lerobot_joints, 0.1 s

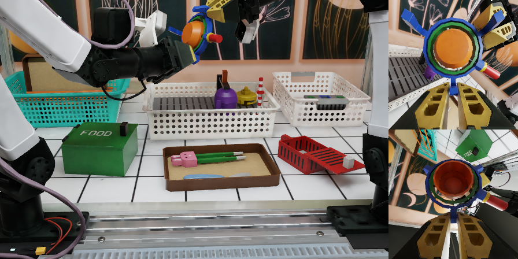R joints 22 101 100 -56 -69 100, 311 -21 319, -15 94 -31, -88 -27 -40, 9. L joints -40 71 28 39 12 -30, 278 27 223, 62 -78 -8, -65 -56 51, 9. Camera -572 51 403, 93 -4 -37, -4 -100 0
{"right_j1.pos": 21.6, "right_j2.pos": 101.1, "right_j3.pos": 99.9, "right_j4.pos": -56.2, "right_j5.pos": -68.8, "right_j6.pos": 99.6, "right_grip.pos": 10, "left_j1.pos": -39.7, "left_j2.pos": 71.1, "left_j3.pos": 27.9, "left_j4.pos": 38.6, "left_j5.pos": 12.0, "left_j6.pos": -30.4, "left_grip.pos": 10}

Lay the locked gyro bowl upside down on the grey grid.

{"right_j1.pos": 21.6, "right_j2.pos": 101.1, "right_j3.pos": 99.9, "right_j4.pos": -56.3, "right_j5.pos": -68.9, "right_j6.pos": 99.6, "right_grip.pos": 35, "left_j1.pos": -39.8, "left_j2.pos": 71.1, "left_j3.pos": 27.9, "left_j4.pos": 38.6, "left_j5.pos": 11.9, "left_j6.pos": -30.4, "left_grip.pos": 0}
